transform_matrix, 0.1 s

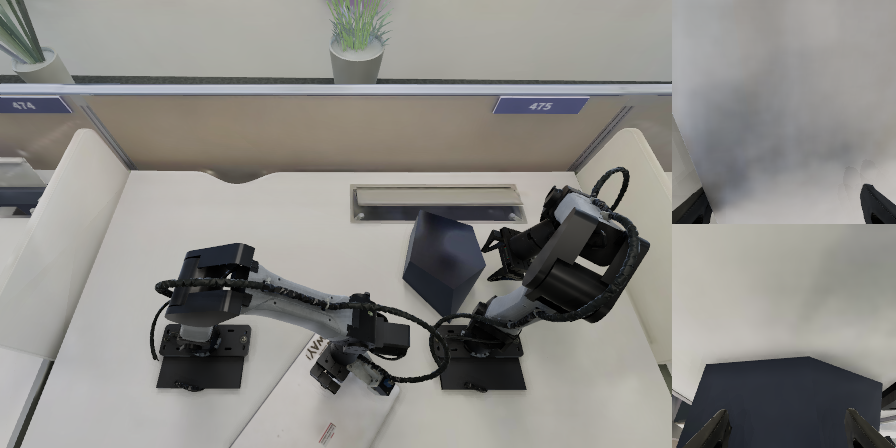R 170 -359 68, 0 41 -91, -100 2 1, 73. L -57 7 29, -17 14 -97, -79 57 22, 93. Camera -179 8 831, 52 0 -86, 0 -100 0
right matrix: -0.021 -1.000 0.001 0.170 -0.911 0.020 0.412 -0.359 -0.412 0.008 -0.911 0.068; gripper: 0.073
left matrix: -0.586 -0.792 -0.172 -0.057 -0.810 0.568 0.143 0.007 -0.016 0.223 -0.975 0.029; gripper: 0.093

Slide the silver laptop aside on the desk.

right matrix: -0.021 -1.000 0.003 0.170 -0.912 0.021 0.411 -0.359 -0.411 0.006 -0.912 0.068
left matrix: -0.582 -0.771 -0.260 -0.084 -0.813 0.544 0.207 0.026 -0.018 0.332 -0.943 0.034
